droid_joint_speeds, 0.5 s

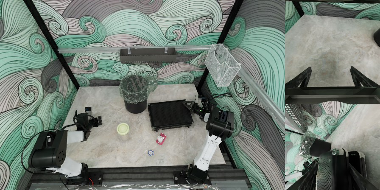R joints -27 125 62 33 -73 38, 468 -351 80, 65 75 -14, 22 -36 -91, 71. L joints 4 90 26 29 1 -2, 378 330 51, 82 5 -57, 8 -100 4, 96. Camera -114 -41 868, 65 1 -76, -1 -100 -2

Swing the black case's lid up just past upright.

[-0.04, 0.10, 0.09, -0.07, -0.06, -0.05, 0.38, 0.00, 0.00, 0.00, 0.00, 0.00, 0.00, 0.00]
